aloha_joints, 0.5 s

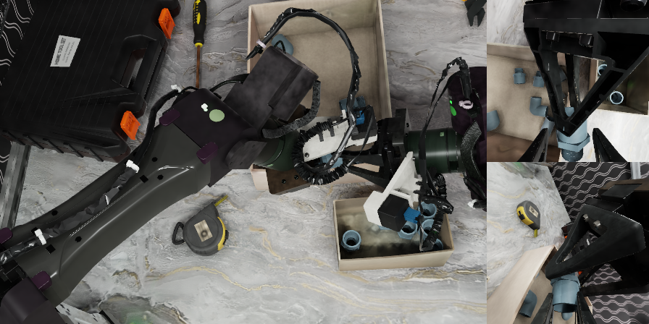R joints 25 89 43 14 -58 -96, 274 -19 169, 4 96 -28, 39 24 89, 22. L joints -41 94 77 -48 14 35, 269 14 169, 16 -46 -87, -98 -20 -8, 48. Camera -1 -5 868, 35 16 -92, 6 -99 -15
[-0.719, 1.635, 1.350, -0.831, 0.247, 0.617, 0.50, 0.440, 1.560, 0.754, 0.250, -1.015, -1.675, 0.24]

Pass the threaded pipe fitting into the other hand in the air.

[-0.651, 1.436, 1.201, -0.869, 0.245, 0.581, 0.53, 0.443, 1.558, 0.762, 0.205, -1.009, -1.688, 0.13]
